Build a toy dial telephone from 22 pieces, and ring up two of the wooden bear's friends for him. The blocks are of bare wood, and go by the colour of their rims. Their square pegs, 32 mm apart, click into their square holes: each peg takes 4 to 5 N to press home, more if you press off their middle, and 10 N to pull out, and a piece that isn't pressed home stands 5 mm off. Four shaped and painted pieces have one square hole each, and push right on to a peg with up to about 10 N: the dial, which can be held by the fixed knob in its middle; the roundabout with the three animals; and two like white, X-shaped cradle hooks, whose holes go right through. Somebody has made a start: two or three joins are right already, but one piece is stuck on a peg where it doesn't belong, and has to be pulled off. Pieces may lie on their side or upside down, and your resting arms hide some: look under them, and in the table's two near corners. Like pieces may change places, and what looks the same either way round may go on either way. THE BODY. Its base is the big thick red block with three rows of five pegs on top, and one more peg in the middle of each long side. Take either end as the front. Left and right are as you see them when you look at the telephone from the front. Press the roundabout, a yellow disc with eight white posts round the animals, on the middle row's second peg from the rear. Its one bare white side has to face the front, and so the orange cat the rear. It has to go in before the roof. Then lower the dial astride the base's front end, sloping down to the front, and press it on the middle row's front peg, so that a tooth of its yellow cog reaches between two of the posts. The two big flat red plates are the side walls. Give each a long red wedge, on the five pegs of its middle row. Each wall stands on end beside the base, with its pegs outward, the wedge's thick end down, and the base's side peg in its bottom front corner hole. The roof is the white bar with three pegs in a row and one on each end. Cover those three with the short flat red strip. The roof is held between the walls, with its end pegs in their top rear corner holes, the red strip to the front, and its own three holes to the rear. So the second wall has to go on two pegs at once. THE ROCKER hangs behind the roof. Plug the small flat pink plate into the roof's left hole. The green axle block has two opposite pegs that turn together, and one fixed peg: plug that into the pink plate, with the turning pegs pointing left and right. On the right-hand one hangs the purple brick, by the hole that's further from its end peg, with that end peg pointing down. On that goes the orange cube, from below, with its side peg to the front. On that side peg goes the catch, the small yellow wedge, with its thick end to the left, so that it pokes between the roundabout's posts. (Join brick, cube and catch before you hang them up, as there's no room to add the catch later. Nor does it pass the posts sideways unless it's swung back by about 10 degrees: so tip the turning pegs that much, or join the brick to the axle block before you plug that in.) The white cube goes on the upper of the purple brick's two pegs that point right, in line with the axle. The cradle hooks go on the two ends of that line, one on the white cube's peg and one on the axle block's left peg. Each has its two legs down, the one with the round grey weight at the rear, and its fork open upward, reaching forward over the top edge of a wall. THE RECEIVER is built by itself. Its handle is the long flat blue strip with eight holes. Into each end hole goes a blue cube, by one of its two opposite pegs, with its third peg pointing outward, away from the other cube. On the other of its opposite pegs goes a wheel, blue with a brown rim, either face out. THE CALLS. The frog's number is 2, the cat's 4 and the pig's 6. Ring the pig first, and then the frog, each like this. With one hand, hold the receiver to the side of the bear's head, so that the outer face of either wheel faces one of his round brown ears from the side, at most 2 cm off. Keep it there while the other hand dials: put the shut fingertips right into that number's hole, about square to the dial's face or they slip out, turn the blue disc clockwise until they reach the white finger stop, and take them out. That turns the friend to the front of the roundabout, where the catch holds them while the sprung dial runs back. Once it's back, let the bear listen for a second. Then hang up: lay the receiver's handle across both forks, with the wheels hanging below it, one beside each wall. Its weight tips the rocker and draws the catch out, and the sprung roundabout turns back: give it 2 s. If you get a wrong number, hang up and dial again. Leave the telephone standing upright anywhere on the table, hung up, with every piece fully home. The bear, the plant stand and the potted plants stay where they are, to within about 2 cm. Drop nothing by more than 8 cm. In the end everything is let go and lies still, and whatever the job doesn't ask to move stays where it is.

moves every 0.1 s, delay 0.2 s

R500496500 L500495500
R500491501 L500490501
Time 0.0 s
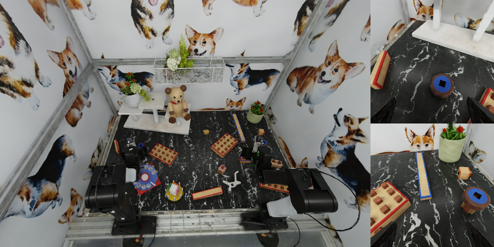C549 R601699382509541591600500490092 L429704383478545587596496527091

R500482501 L500479501
R500471503 L500467503
R499463504500499500500 L501460504501501500500
R498462503498499499500 L503461503497502501500
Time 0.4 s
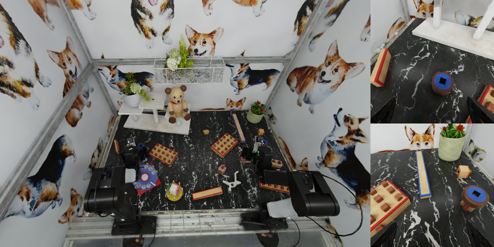C549 R601698381509543590600500490092 L429703383478546586596496527091

R495474498491496498494 L508474497490506501492
R493487494485494498494 L512486492484509502492
R491498488479492497490 L515496485479511502487
R489502483476490496493 L518501480477513502491
